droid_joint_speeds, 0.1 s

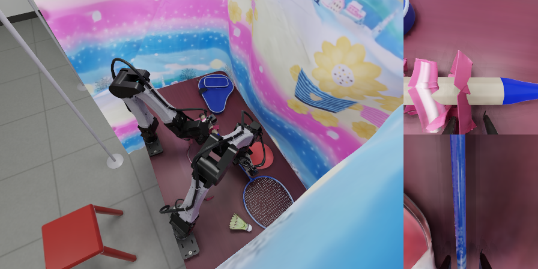R joints 28 121 84 -56 0 108, 336 -49 22, -3 0 -100, -98 -18 3, 23. L joints -38 80 22 0 -31 -38, 270 134 34, 69 13 -72, 17 -98 -2, 23. Camera 17 -389 956, 20 49 -85, 92 -39 0

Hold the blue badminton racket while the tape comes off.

[0.01, -0.01, -0.02, 0.01, 0.00, 0.01, 0.76, 0.00, 0.00, 0.00, 0.00, 0.00, 0.00, 0.76]
